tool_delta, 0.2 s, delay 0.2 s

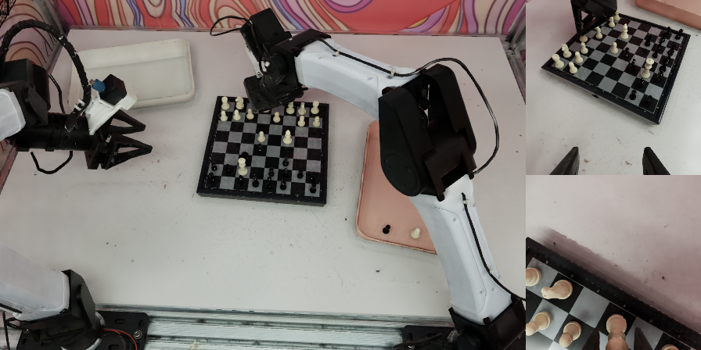R -3 651 595, -19 87 45, 92 0 39, 24. L -221 576 439, 78 54 31, 37 -1 -93, 44. Camera 708, -1 85 53, 100 1 0

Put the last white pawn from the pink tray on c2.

R515500473501506500501 L500500500500500500501
